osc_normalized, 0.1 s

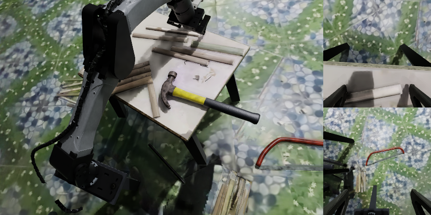R 278 -354 299, 46 0 -89, -1 -100 -1, 93. L 576 192 19, 33 -6 -94, -18 -98 0, 93. Camera 56 0 547, 33 30 -89, 36 -91 -17

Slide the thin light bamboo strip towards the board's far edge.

[0.000, 0.000, 0.000, 0.000, 0.000, 0.000, -1.00, 0.000, 0.000, 0.000, 0.000, 0.000, 0.000, -1.00]
